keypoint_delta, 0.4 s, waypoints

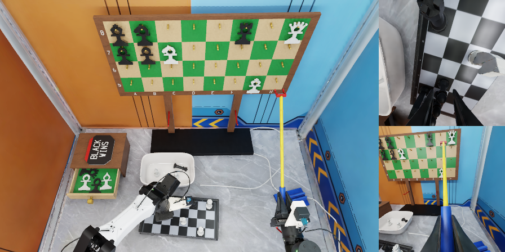R 290 805 284, -6 -9 99, 100 2 6, 18. L -103 1059 316, 9 99 13, 19 11 -98, 35. Camera 1129, -1 82 57, 100 1 0

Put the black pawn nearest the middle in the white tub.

R500500500518500501482500499 L501500503498499506500500495
